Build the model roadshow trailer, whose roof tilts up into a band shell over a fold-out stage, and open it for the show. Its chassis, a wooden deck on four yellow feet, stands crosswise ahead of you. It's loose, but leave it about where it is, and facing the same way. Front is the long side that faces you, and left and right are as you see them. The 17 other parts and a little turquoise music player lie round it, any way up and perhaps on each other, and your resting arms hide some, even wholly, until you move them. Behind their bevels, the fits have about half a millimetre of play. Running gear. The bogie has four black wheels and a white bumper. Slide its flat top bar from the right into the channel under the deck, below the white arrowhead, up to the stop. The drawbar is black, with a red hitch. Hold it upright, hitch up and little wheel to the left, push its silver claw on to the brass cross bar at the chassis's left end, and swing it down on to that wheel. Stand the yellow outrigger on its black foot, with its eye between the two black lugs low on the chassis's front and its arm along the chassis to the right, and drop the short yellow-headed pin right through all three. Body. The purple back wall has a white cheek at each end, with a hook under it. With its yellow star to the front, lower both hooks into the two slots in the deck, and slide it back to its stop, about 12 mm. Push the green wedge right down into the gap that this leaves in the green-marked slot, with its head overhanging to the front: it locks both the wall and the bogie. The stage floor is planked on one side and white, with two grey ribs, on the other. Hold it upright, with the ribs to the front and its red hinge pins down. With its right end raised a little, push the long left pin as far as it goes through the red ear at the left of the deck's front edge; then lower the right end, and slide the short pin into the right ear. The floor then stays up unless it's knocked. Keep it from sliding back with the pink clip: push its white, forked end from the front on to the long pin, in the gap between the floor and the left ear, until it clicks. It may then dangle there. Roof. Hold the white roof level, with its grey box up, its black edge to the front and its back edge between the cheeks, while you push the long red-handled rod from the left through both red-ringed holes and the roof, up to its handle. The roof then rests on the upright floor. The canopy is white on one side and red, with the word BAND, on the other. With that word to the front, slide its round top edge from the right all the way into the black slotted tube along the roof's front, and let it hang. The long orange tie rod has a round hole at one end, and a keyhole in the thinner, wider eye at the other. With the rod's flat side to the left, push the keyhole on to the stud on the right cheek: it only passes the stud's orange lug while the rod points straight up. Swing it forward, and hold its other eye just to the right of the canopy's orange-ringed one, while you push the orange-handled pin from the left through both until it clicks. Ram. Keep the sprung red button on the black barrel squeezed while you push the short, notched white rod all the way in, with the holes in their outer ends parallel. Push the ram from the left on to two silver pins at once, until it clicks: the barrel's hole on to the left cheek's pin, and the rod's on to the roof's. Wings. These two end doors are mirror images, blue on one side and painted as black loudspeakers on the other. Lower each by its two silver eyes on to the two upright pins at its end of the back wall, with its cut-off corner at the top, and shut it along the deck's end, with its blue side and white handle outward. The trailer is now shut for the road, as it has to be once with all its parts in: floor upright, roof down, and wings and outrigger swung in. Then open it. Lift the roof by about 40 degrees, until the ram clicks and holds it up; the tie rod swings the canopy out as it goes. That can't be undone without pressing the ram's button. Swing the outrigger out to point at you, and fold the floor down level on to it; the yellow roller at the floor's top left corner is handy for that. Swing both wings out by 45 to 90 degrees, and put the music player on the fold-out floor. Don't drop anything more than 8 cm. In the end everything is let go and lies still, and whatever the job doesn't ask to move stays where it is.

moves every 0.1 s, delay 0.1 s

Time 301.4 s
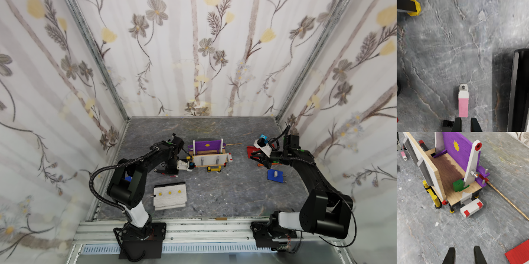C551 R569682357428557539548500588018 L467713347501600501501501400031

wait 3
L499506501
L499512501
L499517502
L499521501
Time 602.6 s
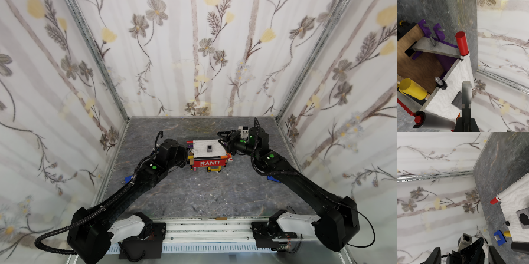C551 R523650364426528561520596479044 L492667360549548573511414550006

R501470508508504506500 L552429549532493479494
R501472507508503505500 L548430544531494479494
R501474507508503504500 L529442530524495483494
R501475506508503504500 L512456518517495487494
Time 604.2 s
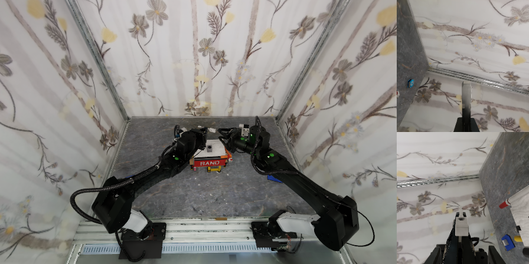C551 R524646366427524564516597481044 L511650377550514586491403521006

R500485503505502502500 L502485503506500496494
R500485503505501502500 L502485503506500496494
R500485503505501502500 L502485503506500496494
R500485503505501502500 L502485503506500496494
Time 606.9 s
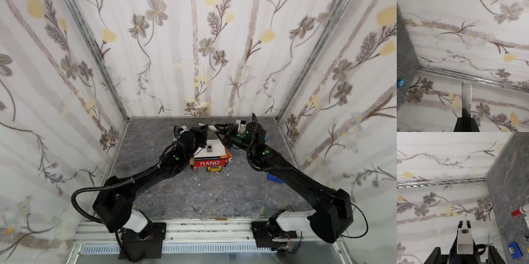C551 R519643371428520566514598486044 L511646377550507586487402515006

R496504505
R496504504
R497503504
R498503503
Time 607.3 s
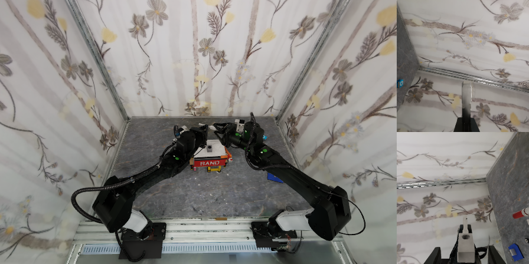C551 R518643372428520566514598486044 L511646377550507586487402515006

R499503502
R500503501
R500504501
R500504501
R500504501
R500504501
R500504501
R500504501
R500504501
R500503501
R500502501
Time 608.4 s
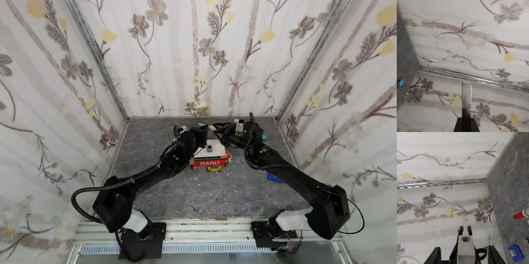C551 R518643372428520566514598486044 L511646377550507586487402515006

hold
hold
hold
R500500500499501500473
R500500500499501500473
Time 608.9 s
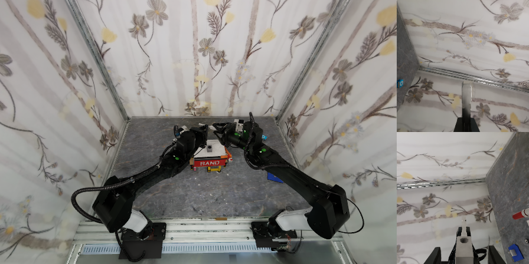C551 R518644372428520566514598485037 L511646377550507586487402515006

R500500500500501500476
R500500499500500500489
R500500499500500500491
R500500499500500500492
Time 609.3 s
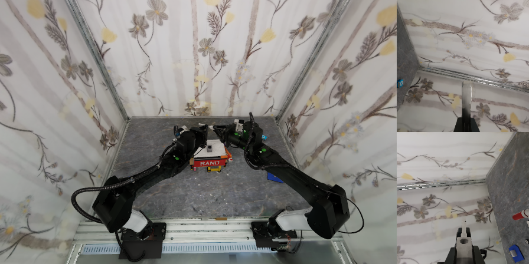C551 R518644372428520567514598485015 L511646377550507586487402515006

R500500499500500500492
hold
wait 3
L500500500499500500514
L500500500499500500511
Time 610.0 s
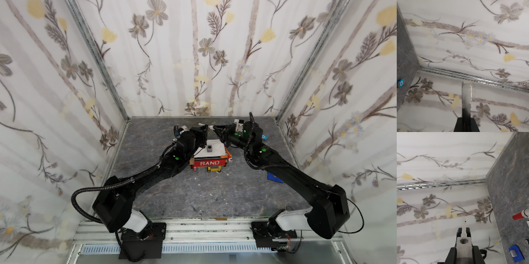C551 R518644372428520567514598485015 L511646377550507586487402515007

L500500500500500500509
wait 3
L499500496
L497499493
L493499488
L490499484
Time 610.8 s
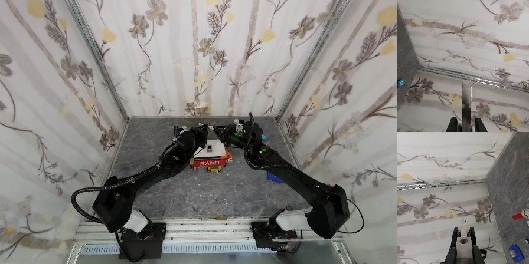C551 R518644372428520567514598485015 L511646377550507586487402515018

L489498481
L491497482
L492499485
L492502487
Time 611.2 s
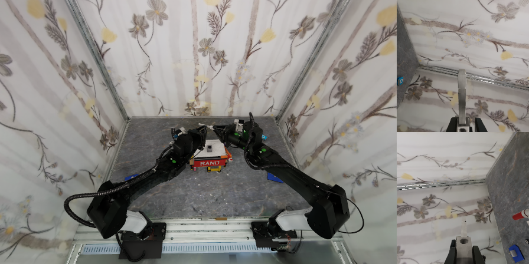C551 R518644372428520567514598485015 L509644373551505586486402514018

L492504488
L492503487
L492503488
L493502491
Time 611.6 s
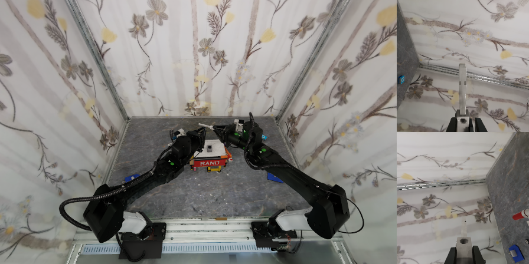C551 R518644372428520567514598485015 L508644370551506586486402515018

L495502493
L496503494
L496503495
L496503495
L496503495
L496503495
L496503495
L496503495
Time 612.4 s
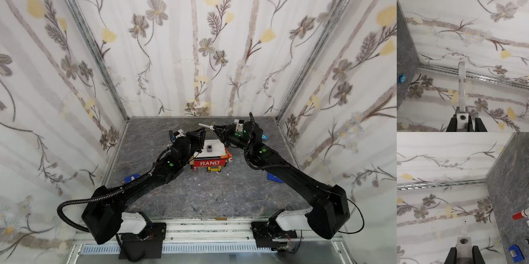C551 R518644372428520567514598485015 L507644370551506586486402515018

L496502496
L497501497
hold
hold
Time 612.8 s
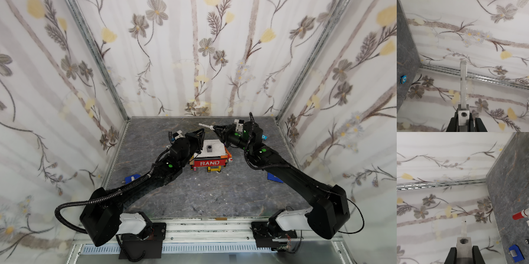C551 R518644372428520567514598485015 L506645369550506586487402515018

hold
hold
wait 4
R503506483494495493490 L493507499503509508505
R507511467489491486490 L485514497507518516505
